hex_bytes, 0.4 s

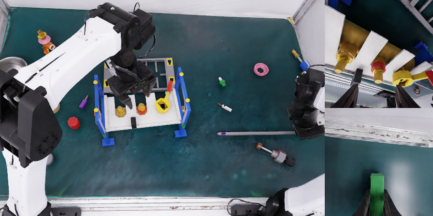R 491 701 272, 50 86 -8, 3 -10 -99, 19. L -40 587 317, 19 96 -19, 78 -3 63, 52. Camera 724, 4 90 44, 100 -5 0

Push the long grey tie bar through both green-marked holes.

6A47476D87BB804915FFF8008008008008008006DB
